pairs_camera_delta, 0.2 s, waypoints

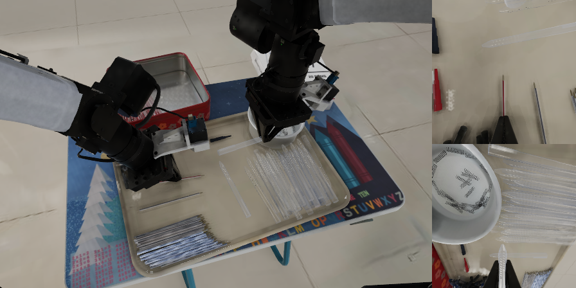R 88 -17 547, -10 66 74, 39 71 -58, 9. L -76 59 567, 48 46 74, 20 77 -61, 2. Camera 497, 3 -63 -78

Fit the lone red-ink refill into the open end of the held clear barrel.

R: position x=+0 y=+0 z=+0 grip=-3 | L: position x=+4 y=-1 z=-22 rotation rx=-1.1 ry=-1.9 rz=+0.5 grip=-2
